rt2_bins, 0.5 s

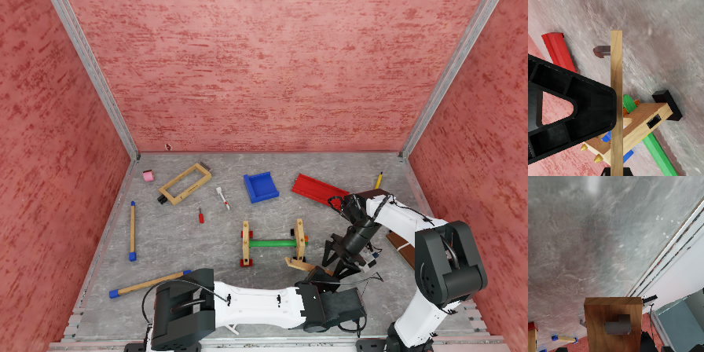R 193 -149 104, -45 52 -72, -89 -24 38, 54. L 181 -108 124, 76 -20 -62, -45 51 -73, 5. Camera -101 51 885, 63 -2 -77, -1 -100 1

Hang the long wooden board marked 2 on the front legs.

0 138 117 141 126 126 128 107 131 131 130 124 135 129 255
